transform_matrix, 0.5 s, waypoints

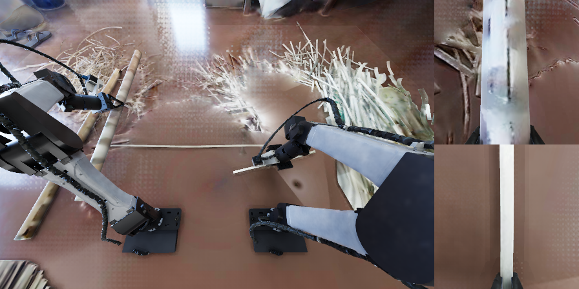R 211 -234 33, -7 19 -98, 98 21 -2, 9. L 482 473 106, 61 -27 -75, 3 -93 36, 40. Camera 56 -6 557, 43 0 -90, 0 -100 0
right matrix: -0.205 0.977 -0.066 0.211 0.957 0.214 0.194 -0.234 0.204 -0.023 -0.979 0.033; gripper: 0.009
left matrix: 0.791 0.027 0.611 0.482 0.239 -0.933 -0.268 0.473 0.563 0.358 -0.745 0.106; gripper: 0.040

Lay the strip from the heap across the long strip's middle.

right matrix: 0.066 0.998 0.004 0.234 0.979 -0.066 0.191 -0.172 0.190 -0.009 -0.982 0.070; gripper: 0.000
left matrix: 0.792 0.027 0.610 0.482 0.238 -0.934 -0.267 0.473 0.562 0.357 -0.746 0.106; gripper: 0.000
